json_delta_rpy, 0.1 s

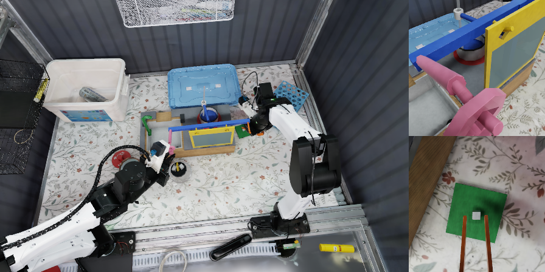R 363 -262 79, 26 13 -96, 43 -90 0, 30. L 229 48 196, 71 -60 -37, -66 -75 -5, 14. Camera -91 -49 923, 46 -3 -89, -10 -99 -2

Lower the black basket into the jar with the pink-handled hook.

{"left": {"rotation": {"roll": -0.1, "pitch": 0.0, "yaw": 0.1}, "grip": 0.00}}
